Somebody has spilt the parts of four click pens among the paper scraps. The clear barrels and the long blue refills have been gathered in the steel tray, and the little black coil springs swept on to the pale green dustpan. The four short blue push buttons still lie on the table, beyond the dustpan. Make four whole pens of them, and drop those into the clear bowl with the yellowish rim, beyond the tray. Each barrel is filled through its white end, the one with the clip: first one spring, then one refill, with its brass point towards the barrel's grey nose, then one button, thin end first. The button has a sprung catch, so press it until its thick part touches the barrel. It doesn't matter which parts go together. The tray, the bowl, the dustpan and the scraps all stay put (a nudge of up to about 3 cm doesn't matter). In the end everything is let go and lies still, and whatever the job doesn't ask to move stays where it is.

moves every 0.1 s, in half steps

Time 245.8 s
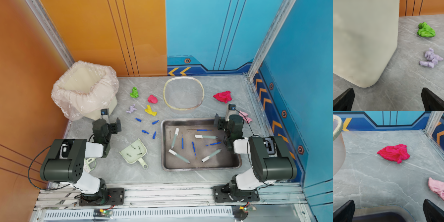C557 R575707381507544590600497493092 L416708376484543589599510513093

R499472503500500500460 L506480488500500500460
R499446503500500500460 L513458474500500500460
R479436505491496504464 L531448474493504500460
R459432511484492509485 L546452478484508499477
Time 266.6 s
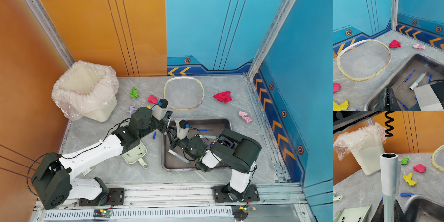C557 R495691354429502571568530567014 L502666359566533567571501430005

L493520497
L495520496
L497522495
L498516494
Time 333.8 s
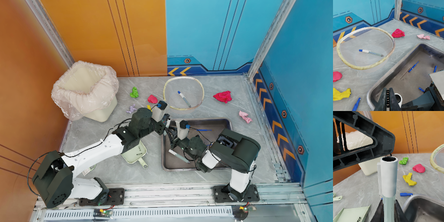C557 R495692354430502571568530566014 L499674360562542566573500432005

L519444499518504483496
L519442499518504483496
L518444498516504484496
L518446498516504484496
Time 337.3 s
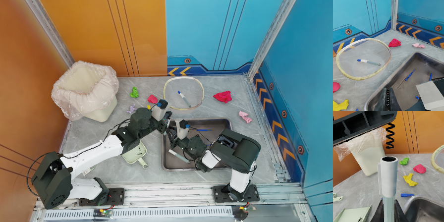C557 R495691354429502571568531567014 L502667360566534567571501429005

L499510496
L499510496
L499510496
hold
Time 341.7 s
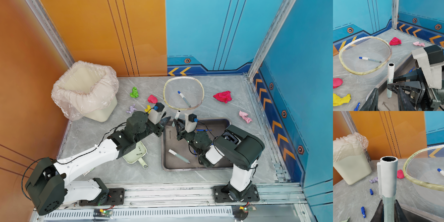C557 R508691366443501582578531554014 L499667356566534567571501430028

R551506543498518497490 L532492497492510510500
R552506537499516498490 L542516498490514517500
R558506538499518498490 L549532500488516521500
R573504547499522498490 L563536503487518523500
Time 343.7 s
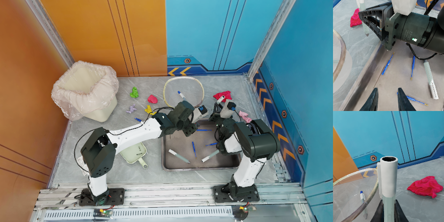C557 R566690389499501600595531500014 L536688355562570535545505411028

R566506508497518499490 L540554477490520517500
R566506503497516499490 L532562473488520518500
R570506503497518499490 L534562472486518519500
R588506500497522499490 L543564471488520521500
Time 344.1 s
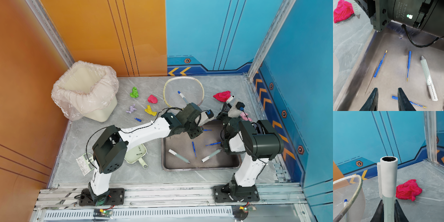C557 R576690390509501600595531491014 L540694353559575529539505408028

R566508501497516499490 L534558472488518518500
R564508497497516499490 L528566466488520518500
R561508494497516499490 L521564466488518518500
R568508492497518499490 L527562469488518518500
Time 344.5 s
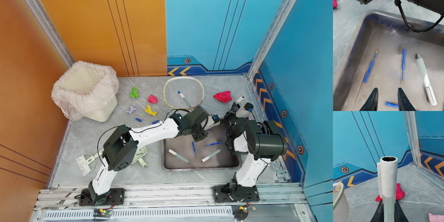C557 R588690389520501598593531481014 L545701351556580523533504406028

R560508492497516499490 L524560469487518516500
R543508495497510499490 L517550471490514514500
R523508499497506499490 L507548475491512511500
R508508502 L504546478492510510500
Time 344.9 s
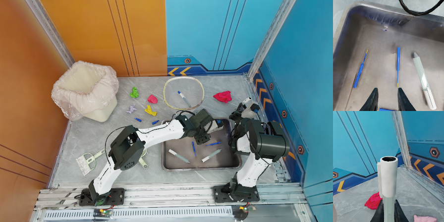C557 R595690388526501597592531475014 L548706348553583518529502404028

R501508502 L506546481493510507500
R501508502 L506544484493510507500
R501508502 L507542485493508507500
R501508502 L507540485495508506500
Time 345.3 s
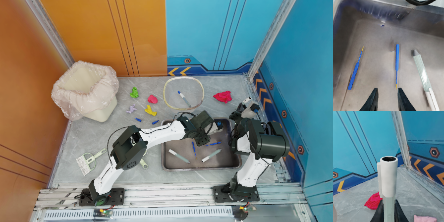C557 R595690388526501597592531475014 L548710347551584516527502404028

R501508502 L509538484493508505500
R501508502 L509536484493508505500
R501508502 L508532487495508503500
R501508502 L508528487495508503500
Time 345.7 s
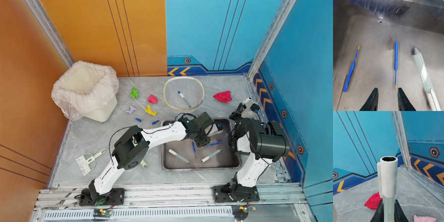C557 R595690388526501597592531475014 L548713347550585515527501404028

R501508502 L509520489497508502500
R501506502 L509518489497508502500
R501504502 L509518489497506502500
L508520490497506502500
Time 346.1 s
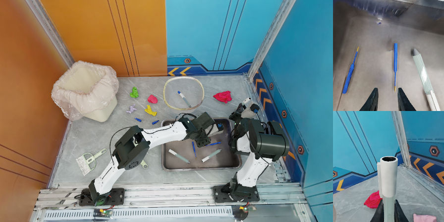C557 R595691388526502596592530474014 L549713346550585514526501403028

L503520491497506502500
L500512493
L499504496
hold
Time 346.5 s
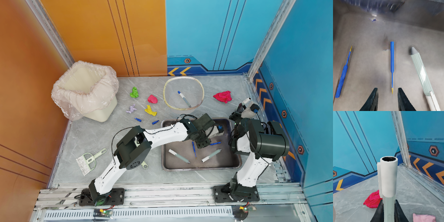C557 R595691388526502596592530474014 L549715345550586512523500403028

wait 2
L503496498
L508494494
L513492494
L514490493
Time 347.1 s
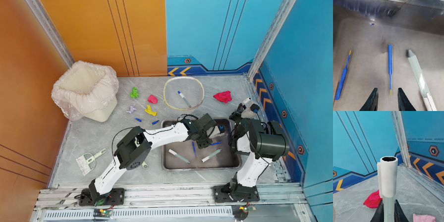C557 R595691388526502596592530474014 L551713344551585512522501403028

L510496493
L501504497
L494510499496496505500
L493510500496496505500
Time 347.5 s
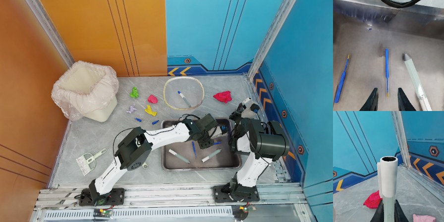C557 R595691388526502596592530474014 L552713344551585512521501402028

L494508502498496504500
L495506503
L495504503
L497504502
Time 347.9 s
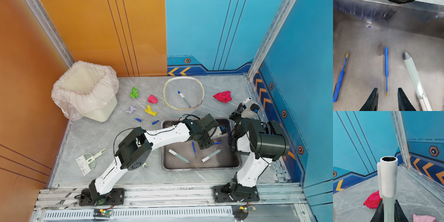C557 R595691388526502596592530474014 L552713343550586511522500402028

L498502504
L498502504
hold
hold
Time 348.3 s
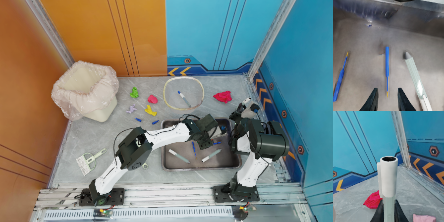C557 R595691388526502596592530474014 L552714344550586512523500403028

hold
hold
L498500501
hold
hold
hold
hold
L500500500
L498500501500498500500
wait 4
R521498478500506500490
R543496456500514500490
R555496443500518500490
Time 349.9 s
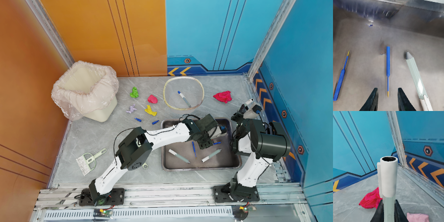C557 R599693385530504595591530470014 L552714344550586512524500403028

R553488429503520501490
R548478428506518498490
R543476429506518498490
R528476449508512497490 L501496502
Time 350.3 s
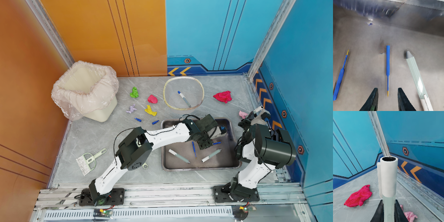C557 R608693375541506591587530460014 L551714344549586512524500403028

R518476456508510497490 L501496502
R513480459508508497490 L501496502
R515482455506510498490 L502496499
R514480461508508497490 L502496499
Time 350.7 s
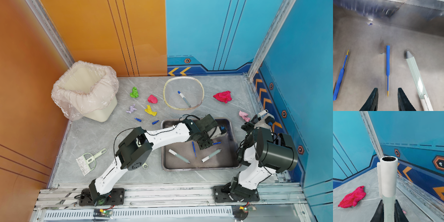C557 R611693370545506589584530455014 L551714344549586512524500403028

R511478466508508497490 L500496500
R508482470508506497490 L501496502
R505482472508506497490 L500496500
R505482472508506497490 L500494500
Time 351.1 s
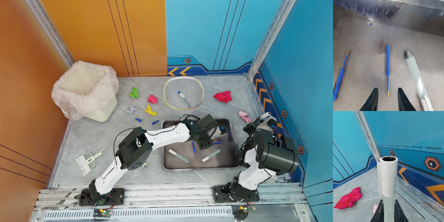C557 R613693367548506588583530453014 L551714344549586512524500403028

R505480472508506497490 L500494500
R506476474508506497490 L501494502
R504476481509504496490 L500496500
R500482486508502497490 L500496500
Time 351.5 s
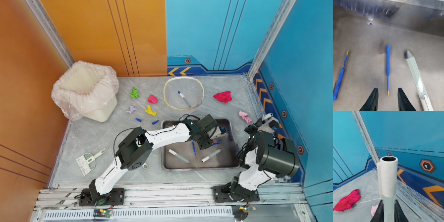C557 R614691365550504587582530452014 L551714344549586512524500403028

R498490487 L500496500
R496490488 L500496500
R496490488 L502496499
R496488491 L502496499
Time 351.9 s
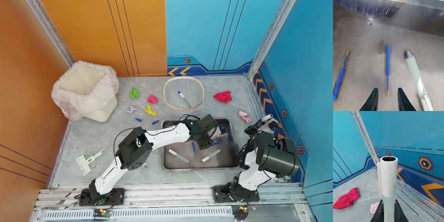C557 R614693364550506587582530451014 L551714344549586512524500403028

R498482494508500497490 L500496500
R499478498508500497490 L501496502
R500476500509500496490 L500496500
R500478500508500497490 L500496500
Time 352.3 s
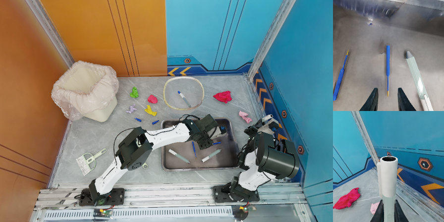C557 R614692363550505587582530451014 L551714344549586512524500403028

R500486500506500498490 L500496500
R500488500 L500496500
R500490500 L500496500
R500490500 L500496500
R500490500 L500496500
R500490500 L502496499
R500490500
R500488500
R500488500
R500490500
R500490500
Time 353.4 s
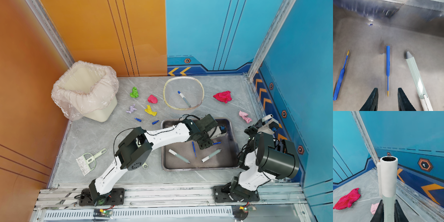C557 R614691363550504587582530451014 L551714344549586512524500403028

R500488500
R500488500
R500488500
R500488500
R500488500 L515506504500500500491
R500488500 L530514508500500500491
R500488500 L544522511500500500495
R500488500 L547548512
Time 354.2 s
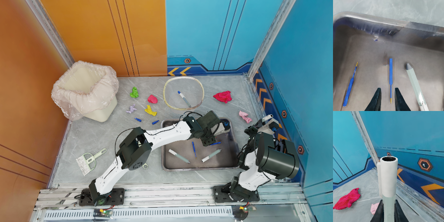C557 R614691363550505587582530451014 L557708347555582515524502403020

R500488500 L536582502494500512500
R498488501 L525594497491500516500
R498488501 L515582497491500516500
R500488500 L508572497494500512500
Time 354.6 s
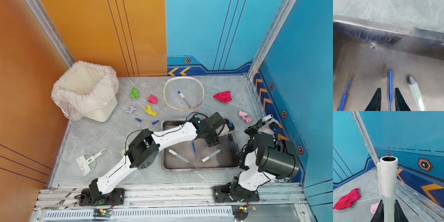C557 R614691363550505587582530451014 L563713348554583514523501403020

R500488500 L499566496495498511500
R498488501 L495568493495498511500
R498488501 L495574493495500511500
R500488500 L495578493495500511500
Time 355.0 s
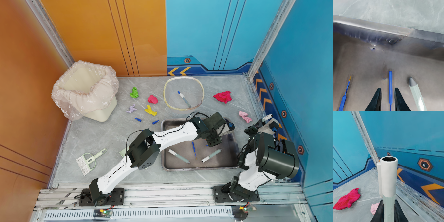C557 R614691363550505587582530451014 L563714348554583514524501403020

R500488500 L495584493495500511500
R500488500 L495586493495500511500
R500488500 L495580493495500511500
R500488500 L495574493495500511500
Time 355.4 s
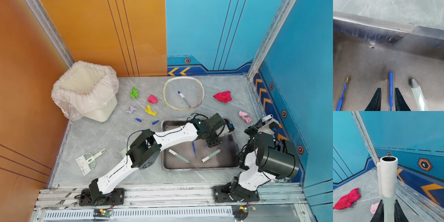C557 R614691363550505587582530451014 L563716348553584514524501403020

R500488500 L495568493495500511500
R500488500 L495566493494500509500
R500488500 L495566493494500509500
R500488500 L495558493496500508500
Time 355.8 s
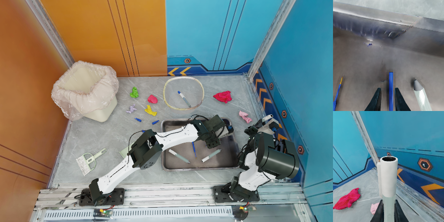C557 R614691363550505587582530451014 L562723347550586512524500403020

R500488500 L497538495497500507500
R500488500 L501512497
R500488500
R500488500
R500488500
R500488500
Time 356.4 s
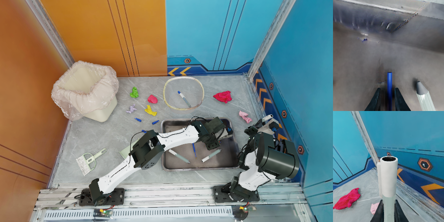C557 R614692363550505587582530451014 L562724347550586512524500403020

R500488500
R500488500
R500488500 L496502498
R501488502 L496502498
R501488502 L494502499
R501488502 L496502498
R501488502 L496502498
R501488502 L496502498
R500488500 L496502498
R500488500 L496502498
R501488502 L496502498
R500488500 L496502498
R500488500 L496502498
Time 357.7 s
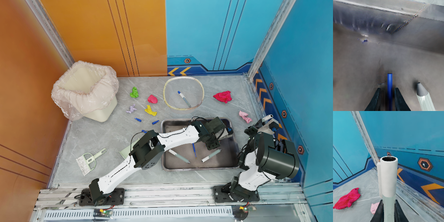C557 R614692363550505587582530451014 L563724347550586512524500403020

R500486500 L496500498498500501481
R500486500 L496498498498500501481
R500488500 L496498498498500501494
R501486502 L498498497
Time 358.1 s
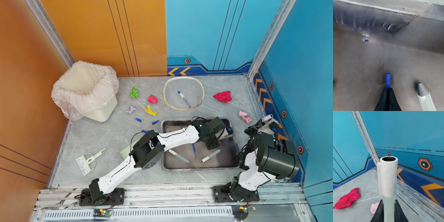C557 R614692363550505587582530451014 L563724347550586513524501403005

R501486502 L496498498
R500486500 L496498498
R500486500 L498500497
R500486500 L498498497
R501486502 L498498497
R500486500 L496498498
R500486500 L496498498
R500486500 L496498498
R500486500 L498500497
R500488500 L498500497
R500486500
R500488500
R500488500
R500488500
R500486500
R500486500
R500488500
R500488500
R500488500
R500488500
R500486500
R500486500
R500488500
R500488500 L499472503
R500488500 L499444503
